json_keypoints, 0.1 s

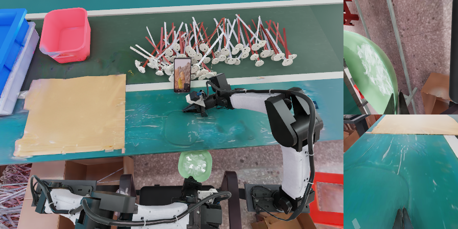R 357 -54 18, -18 90 -40, 98 18 -2, 0. L 68 -81 -52, 60 -11 -79, -77 17 -61, 4. Camera 48 0 730, 37 1 -93, 2 -100 0
{"right": {"points": [377.6, -161.8, 66.8, 346.7, -56.0, 18.5, 366.4, -52.3, 18.1]}, "left": {"points": [-3.8, -67.3, 42.8, 59.0, -78.6, -59.6, 77.5, -82.8, -45.0]}}

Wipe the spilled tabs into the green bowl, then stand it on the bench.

{"right": {"points": [369.9, -161.9, 54.7, 335.6, -56.2, 8.4, 355.2, -52.2, 7.4]}, "left": {"points": [11.1, -64.2, 47.9, 77.7, -75.7, -51.8, 92.8, -79.4, -39.2]}}
